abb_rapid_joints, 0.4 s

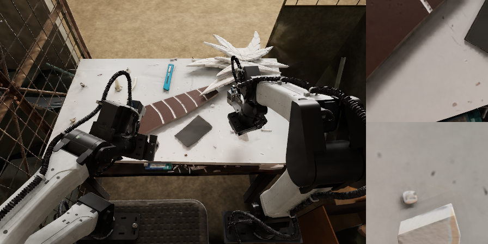R joints 6 91 55 -48 0 -14, 285 -194 44, 11 0 -99, 34 -94 4, 31. L joints -24 47 34 -42 2 -11, 207 118 104, 50 -27 -82, -28 -95 14, 93. Camera -117 -8 705, 55 1 -84, 0 -100 -1
T_ROB_R: MoveAbsJ [5.6,91.0,55.2,-47.5,0.5,-14.3], vmax, fine, tool0;
T_ROB_R: g_MoveTo 31.4;
T_ROB_L: MoveAbsJ [-24.5,47.3,34.4,-42.4,2.4,-11.3], vmax, fine, tool0;
T_ROB_L: g_MoveTo 92.9;

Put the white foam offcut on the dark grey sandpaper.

T_ROB_R: MoveAbsJ [11.6,93.7,60.1,-49.0,-0.7,10.1], vmax, fine, tool0;
T_ROB_R: g_MoveTo 25.7;
T_ROB_L: MoveAbsJ [-41.7,47.9,23.7,-37.9,-5.8,-27.5], vmax, fine, tool0;
T_ROB_L: g_MoveTo 94.0;
